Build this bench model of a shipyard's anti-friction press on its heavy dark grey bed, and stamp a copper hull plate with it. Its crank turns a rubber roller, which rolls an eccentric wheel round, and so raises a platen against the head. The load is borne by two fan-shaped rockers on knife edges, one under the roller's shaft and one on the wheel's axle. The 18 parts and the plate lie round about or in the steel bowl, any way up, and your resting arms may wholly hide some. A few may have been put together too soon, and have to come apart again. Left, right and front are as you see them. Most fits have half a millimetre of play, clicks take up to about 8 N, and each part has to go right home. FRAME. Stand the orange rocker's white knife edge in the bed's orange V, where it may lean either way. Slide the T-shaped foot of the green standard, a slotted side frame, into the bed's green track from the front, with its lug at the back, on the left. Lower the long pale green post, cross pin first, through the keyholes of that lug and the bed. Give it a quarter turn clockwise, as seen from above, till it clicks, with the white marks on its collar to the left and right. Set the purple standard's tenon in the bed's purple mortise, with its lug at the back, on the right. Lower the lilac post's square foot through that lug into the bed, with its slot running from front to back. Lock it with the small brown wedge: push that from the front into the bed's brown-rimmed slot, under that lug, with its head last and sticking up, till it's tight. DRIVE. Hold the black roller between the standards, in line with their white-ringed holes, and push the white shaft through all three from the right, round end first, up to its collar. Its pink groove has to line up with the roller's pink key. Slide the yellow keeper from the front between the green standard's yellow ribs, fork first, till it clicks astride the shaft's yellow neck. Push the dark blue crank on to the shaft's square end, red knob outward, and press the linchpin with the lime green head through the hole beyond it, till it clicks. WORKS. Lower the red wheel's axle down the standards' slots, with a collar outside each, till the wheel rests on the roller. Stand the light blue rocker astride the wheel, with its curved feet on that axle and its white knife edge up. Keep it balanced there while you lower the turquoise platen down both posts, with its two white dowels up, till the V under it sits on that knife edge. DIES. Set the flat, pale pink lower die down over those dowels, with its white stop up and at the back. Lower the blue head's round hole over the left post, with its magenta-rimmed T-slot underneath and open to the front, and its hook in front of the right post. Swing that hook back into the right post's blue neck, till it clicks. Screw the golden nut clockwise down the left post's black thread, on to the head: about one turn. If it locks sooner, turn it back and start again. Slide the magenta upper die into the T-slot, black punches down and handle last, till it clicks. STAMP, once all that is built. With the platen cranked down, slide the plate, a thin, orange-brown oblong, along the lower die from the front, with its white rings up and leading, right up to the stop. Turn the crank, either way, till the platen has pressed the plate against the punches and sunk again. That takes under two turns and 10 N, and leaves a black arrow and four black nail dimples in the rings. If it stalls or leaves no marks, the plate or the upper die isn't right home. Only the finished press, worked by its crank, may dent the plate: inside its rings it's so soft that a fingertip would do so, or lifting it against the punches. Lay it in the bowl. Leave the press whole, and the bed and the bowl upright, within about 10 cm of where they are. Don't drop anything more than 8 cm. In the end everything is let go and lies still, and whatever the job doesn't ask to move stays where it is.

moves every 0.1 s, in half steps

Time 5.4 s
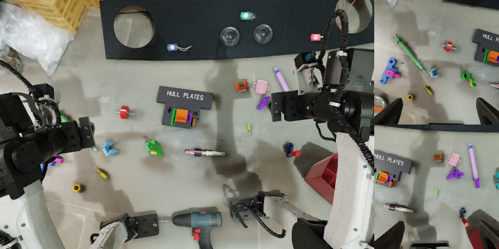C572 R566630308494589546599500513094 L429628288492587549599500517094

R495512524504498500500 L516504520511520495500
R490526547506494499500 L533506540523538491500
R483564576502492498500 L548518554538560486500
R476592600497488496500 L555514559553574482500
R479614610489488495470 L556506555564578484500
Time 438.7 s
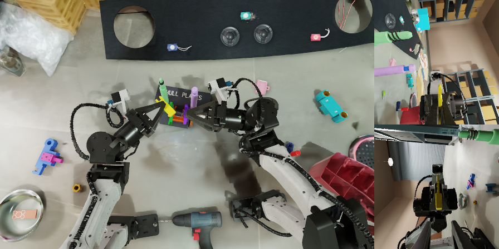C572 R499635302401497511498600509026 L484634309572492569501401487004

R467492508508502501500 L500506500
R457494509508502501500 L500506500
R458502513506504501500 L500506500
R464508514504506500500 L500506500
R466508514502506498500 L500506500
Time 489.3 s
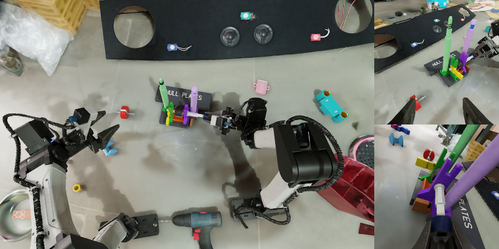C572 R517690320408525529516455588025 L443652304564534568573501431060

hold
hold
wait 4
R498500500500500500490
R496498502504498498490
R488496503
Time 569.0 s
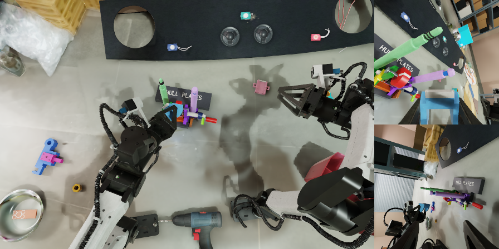C572 R568636318420527554540590515057 L487647309542534584559419503044

R640582507546514437500 L464524447508568584490
R642594511542510437500 L467522444510574580490
R642600511536504434500 L465520441517580573490
R642594509537500432500 L465516441522586567490
R644590509535494430500 L458512445533588560490
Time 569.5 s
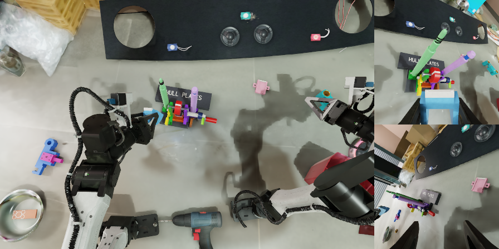C572 R597651320436534569566570528057 L472648306548548573585456472044

R644584509533490427500 L456512448540592553490
R642586507529488429500 L441514455551584544490
R637588503527486431500 L432510462560578536490
R635592500522484436500 L429508469558560521490
R633594498517482440500 L432502480555546513490
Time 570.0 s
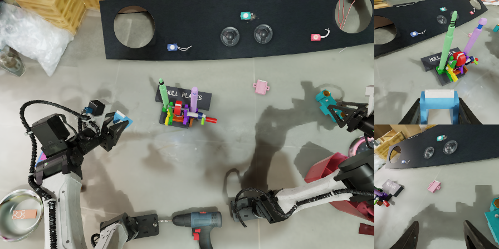C572 R627666322448541575585536540057 L448653305556545569579494440044

R632596494515482445500 L458494485538530501490
R622598489510482453500 L475490491523520493490
R617600482505486460500 L505482489511516489490
R612602477502488464500 L520482488506516487490
R586596468499494472500 L528484483502514484490
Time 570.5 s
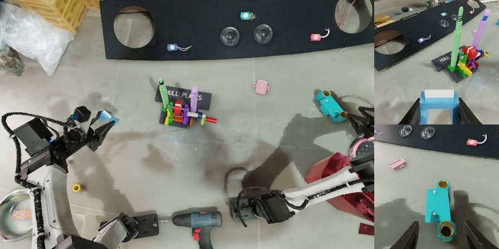C572 R656683322457546578588503547057 L439654306558539572576507435044

R563588461496496479500 L528488483498512484490
R523562462493498491500 L526490481496510481490
R501540472490498497500 L526490481496510481490
R486526484490498501500 L524490483496510483490
R483522490490498501500 L520492486495508487490
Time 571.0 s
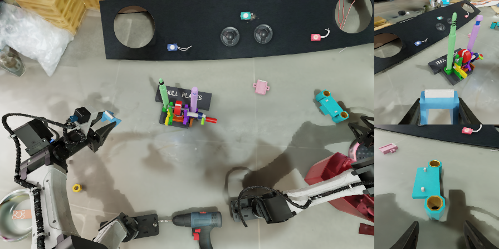C572 R661692316459547579589500546057 L442653305562536570574504433044

R491514493490498497500 L513496492495504489490
R497504496493498495500 L509502493497502494490
R497502496493498493500 L504504497
R497500496493498493500 L502506498
R496498498495498495500 L500506498
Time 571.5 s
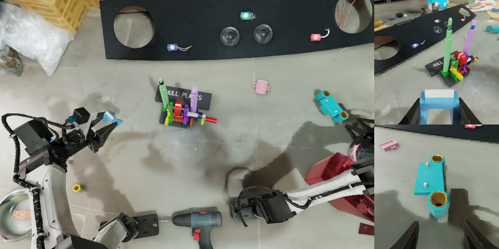C572 R660695316459548577589502546057 L443652304564534569573502431044

R500490500497498494500 L500506500
R502484500 L500506500
R502486500 L500506500
R502492500 L500506500
L500506498
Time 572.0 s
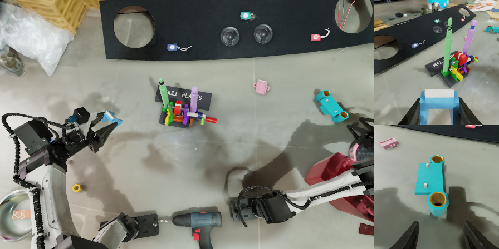C572 R660692315460550577588499547057 L443652304564534569573502431044

R498506500 L500506498
R498506500 L500506498
R496512518 L500506498
R492520533502500498500 L500504498
R485526538502500500500
R477526541
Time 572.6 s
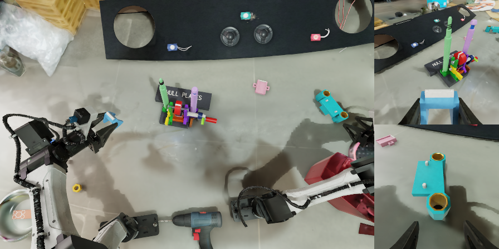C572 R658696318459551576588500547057 L443652304564534569573501431044

R483512538
R490502531504502500500
R496496530
R495498528
R487500527
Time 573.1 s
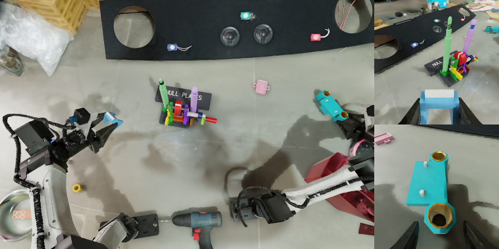C572 R656700322459551576588500547057 L443652304564534569573501431044

R483500526502500504500
R487494521
R494490515
R499490510
R499490508
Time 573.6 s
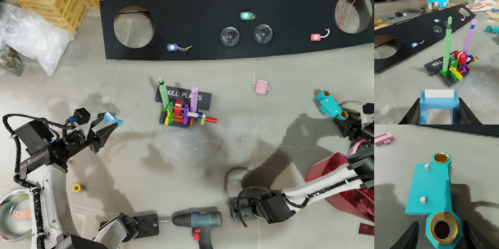C572 R654701324458551575588501548057 L443652304564534569573501431044

R499490508
R499490508
R499490508
R497490508
R497492506
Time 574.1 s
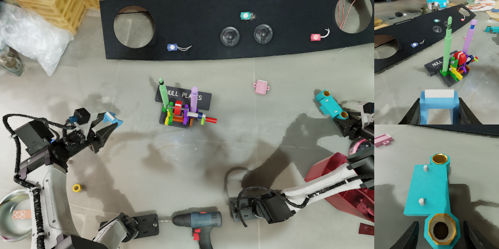C572 R654700325459551575588501547057 L443652304564534569573501431044

R498494504
R498496502
hold
hold
hold
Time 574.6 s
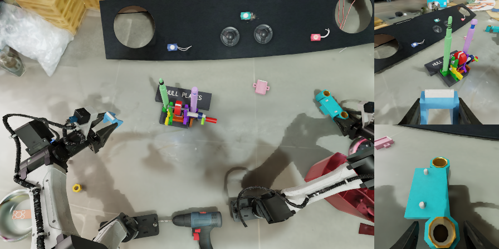C572 R654699325459550576588501548057 L443652304564534569573501431044

hold
R500502500500500500460
R500502500500500500460
R500502500500500500462
R500502500500500500466
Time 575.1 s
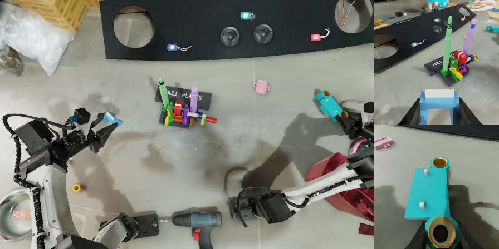C572 R654699325459550576588501547035 L443652304564535569573501431044

R500502500500500500466
R500502498500500500466
R496490498500500502490
R495480495497500506490
R493458495
R493436495
R498424498500500502490
R508414503502500496490
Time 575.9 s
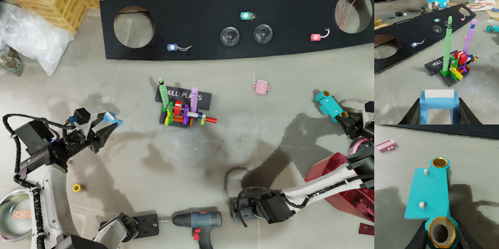C572 R653697325457551575588504548035 L443652304564535569573501432044

R507424505505500495490
R504440502504500497490
R500456500
R498466500
R500466500
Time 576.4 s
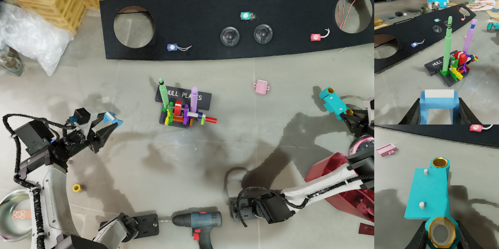C572 R654693325458551575588501548035 L443652304564535569573501432044

R500466500
R502468502
R502474502
R500482502
R500490500
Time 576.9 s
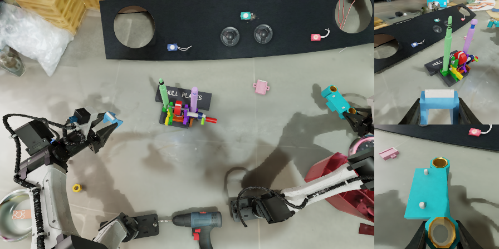C572 R654689325458551576588501548035 L443652304564535569573501432044

hold
hold
hold
hold
R494488503504502498490 L502490502485490506490
R483476504504502497490 L504482502472480513490
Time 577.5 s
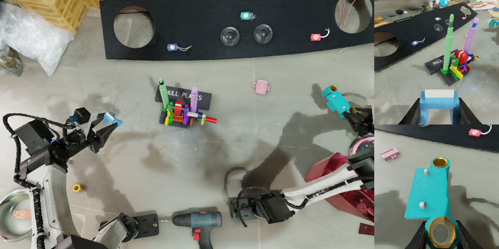C572 R653688325458551576588501547035 L443653303562538569574499433044

R449460502507502495490 L533456528476470531490
R425450501509502493490 L564428554486468549490
R393448503509500495490 L591412578515456544490
R380450506510498497490 L587408597540440535490
R371460504512498501490 L587418597562426502490
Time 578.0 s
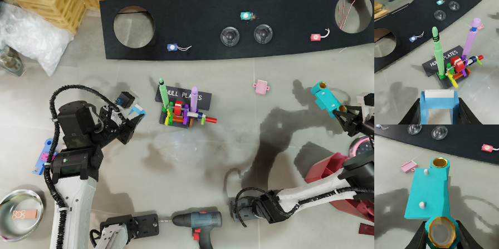C572 R636677322459550576588500548035 L463647309547555569578511438044

R367468500512498503490 L591420594578420473490
R363474499509496505490 L585442583579422447490
R363472499509494505490 L581442576581428429490
R363470501511490507490 L563468576571438430490
R363472501511488509490 L556504569558448437490
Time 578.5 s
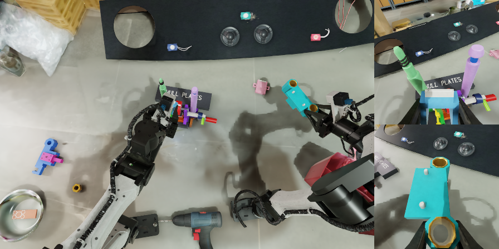C572 R601667319452546575584501554035 L488658319527532591594512468044

R363474501511484511490 L538518551544462453490
R361476503509480511490 L515514538532472466490
R360474505509472511490 L495476528531478474490
R360474505509468511490 L492472519524486483490
R364474508509464511490 L493480511520490488490
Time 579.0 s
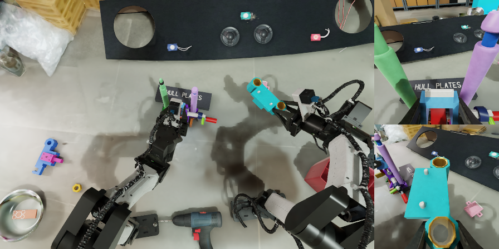C572 R570658317435540565571502570035 L492670323520524595598504478044

R366476510507460511490 L495484509515492492490
R385478514505462509490 L497480510515492492490
R403480518505466507490 L497476510515494492490
R437482525508476503490 L497468510517494492490
R458480531510484501490 L497464510517494490490
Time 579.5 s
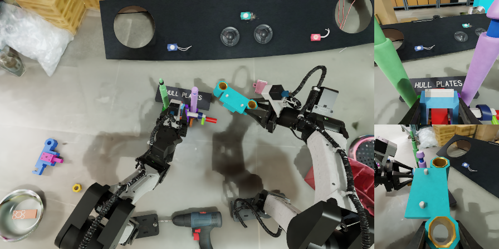C572 R547653316419536546551505586035 L492672323520525595598504479044

R484490532510492501490 L499464510517494492490
R496500532508498501490 L497466510515494492490
R504504531506500499490 L497468510515494492490
R504506531506500499490 L497470508513494494490
R505506529508500499490 L499474506511496493490
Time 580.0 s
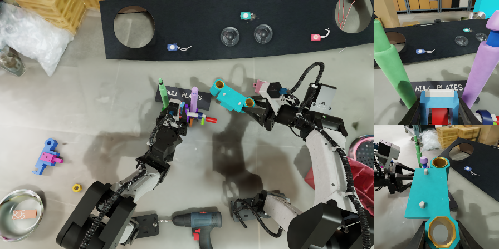C572 R545651316418535545549504587035 L492670324518520596598503481044

R505508529506500499490 L500478504509496495490
R505506527506500499490 L502486502
R504502521508500499490 L504494500
R504496515510500497490 L504500500
R503494508508500497490 L504502500
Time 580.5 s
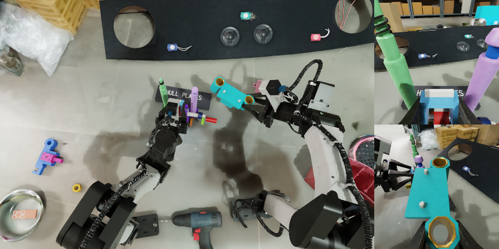C572 R545652319418534545549503587035 L491668324517516597599501483044

R502496504 L504502500
hold
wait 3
L504504500
L504506498498502500490
L504504498
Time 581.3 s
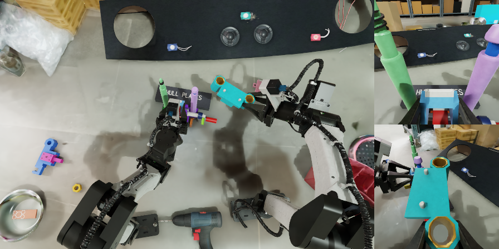C572 R546652320418534546549501587035 L492668324517517597598501483044

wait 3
L500502500
L500504500
L498506502
L496510502
L496510502
L496508502
L496506500
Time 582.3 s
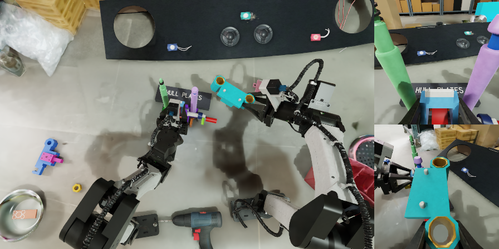C572 R546652320418534546549501587035 L492670324517518597598502483044

L496504500
L496506500
L496508500
L494510497
L494512497
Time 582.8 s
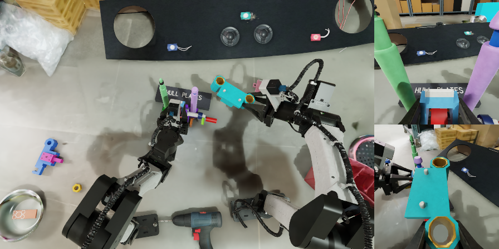C572 R546652320418534546549501587035 L492671325517518597598501483044

L494512497
L495516495
L493514495
L493510495
L493506495
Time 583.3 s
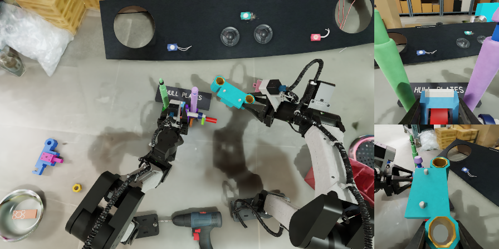C572 R546652320418534546549502587035 L492672325517517597598501483044

L493506495
L493508495
L493508495
L497506496
L498506496
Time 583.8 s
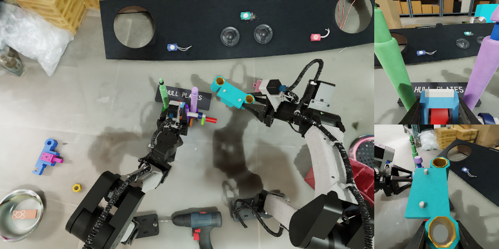C572 R546652320418534546549502587035 L492673324517516597598501482044

L500506498
L500506498
L500506500
L500506500
L500506500
L500506498
L500506498
L500506498
L500506498
R495486491490500501490 L500504498
R492470483482502500490 L500506500
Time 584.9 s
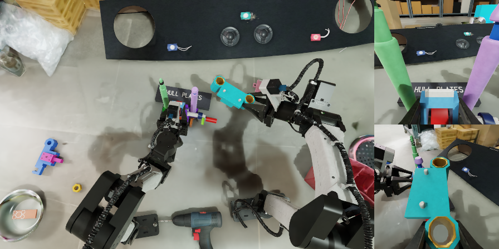C572 R545651320418535545549503587035 L492673324517516597598501482044

R472432482478498495490 L500504500
R454408482477494491490 L500504500
R425394489482486486490 L500504500
R410400497482482484490 L500504498
R394430511482478484490 L500504498
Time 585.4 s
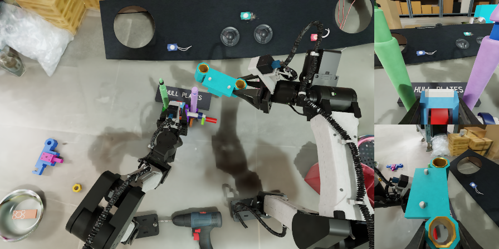C572 R530626319415540533536498593035 L492673324518516597598501482044

R386458528482478482490 L500504498
R387496539486482482490 L500504498
R390514547492484485490 L500504498
R420534543494492487490 L500504500
R444538544497496492490 L500504500
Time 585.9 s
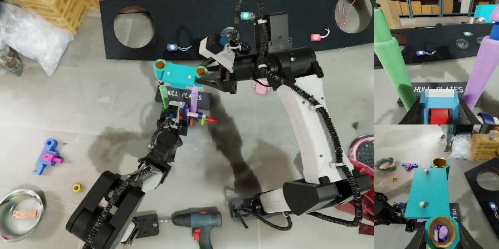C572 R506623324413547513515501599035 L492673324518516597598501482044

R476540533501504494490 L500504498
R492534529504506497490 L500504500
R499528522506508497490 L500504500
R502532516502508496490 L500504500
R504528515502508496490 L500504500
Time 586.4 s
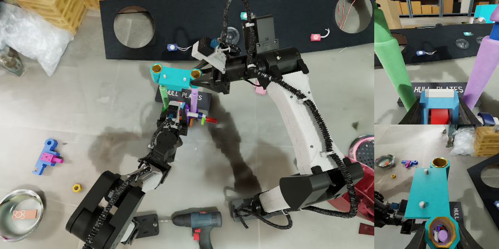C572 R504629326413549511515503599035 L492673324518516597598501482044

R505522511502506496490 L500504500
R505514511504506498490 L500504500
R503510510506506499490
R503508510506506499490
R505504511506506499490
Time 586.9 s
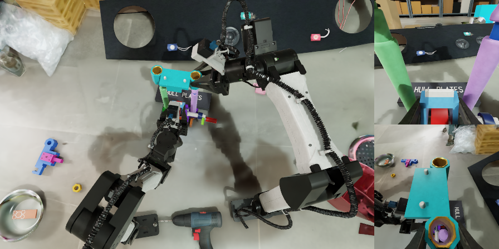C572 R504631326414549511515504599035 L492673324518516597598501482044

R503502510506506499490
R505502509506506499490 L500504500
R505502509506506499490
R503496504506504499490
R504490502506502499490
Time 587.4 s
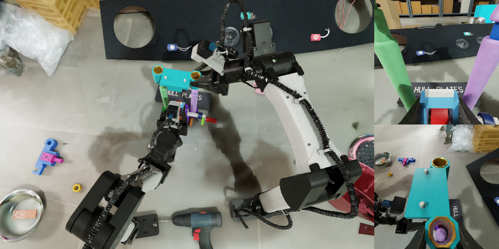C572 R504633327414550513517503599035 L492673324518516597598501482044

R502486500
R502490498
R500494500
R500496500
R500496500
R500496500
R500496500
R500496500
R500496500
R500496500
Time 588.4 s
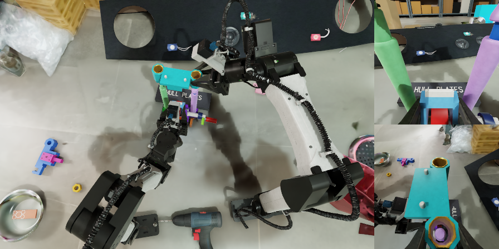C572 R504631327414550514517501598035 L492673324518516597598501482044

hold
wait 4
R500506502500500500490
R500510504504502502490
R500518504
R500526504
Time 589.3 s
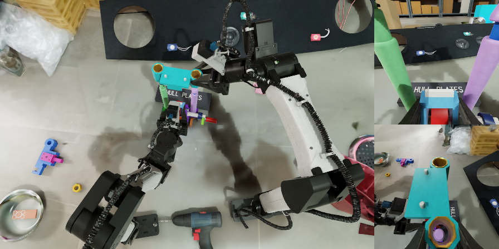C572 R504631327414549515517499598035 L492673324518516597598501482044

R500532504
R500532504500502500490
R500530502
R500528502
R500526500498502500490
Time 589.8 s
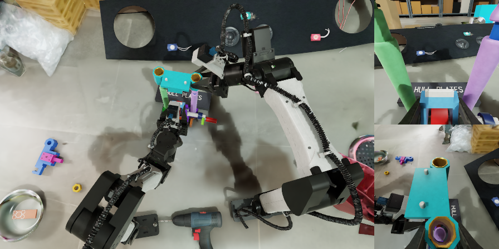C572 R504635327414549515517500598035 L492673324518516597598501482044

R500526500
R500522500
R500520500
R500516500
R498512500
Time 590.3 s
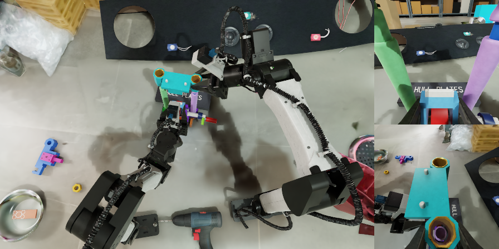C572 R504637327414550515518500598035 L492673324518516597598501482044

R498512500
R500514500
R500512500
R498508502
hold
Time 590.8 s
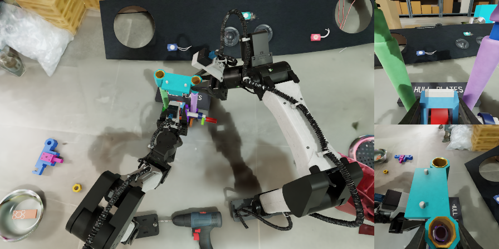C572 R504639327415550516518500598035 L492673324518516597598501482044

hold
hold
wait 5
R502504500
R500508500
R500510500
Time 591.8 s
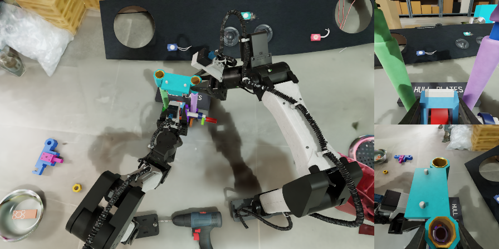C572 R504639327415550515518501598035 L492673324518516597598501482044

R500512502
R500510504504500500490
R500510504
R500512504
R499514506
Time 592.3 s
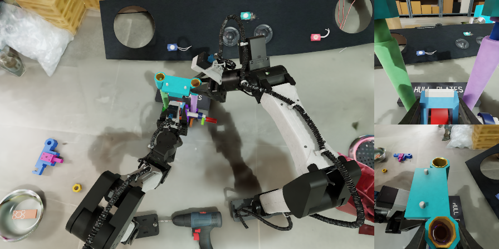C572 R504642327415550515518501598035 L492673324518516597598501482044

R499518506
R499520506
R501522506
R501522506
R501524506502500500490
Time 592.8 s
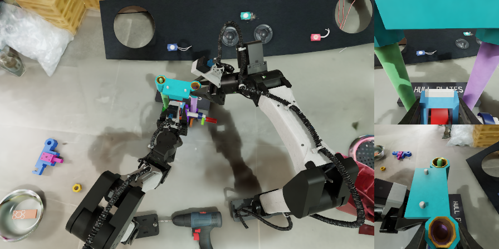C572 R504647327415550515518501598035 L492673324518516597598501482044

R503524506
R503524508
R503526508502502498490
R503528508
R501528508
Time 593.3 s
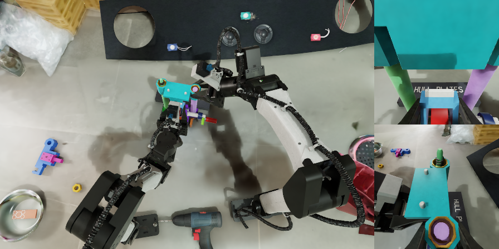C572 R504652327415550516519501598035 L492673324518516597598501482044

R501528508
R501528508
R501530508
R501530508
R499532508
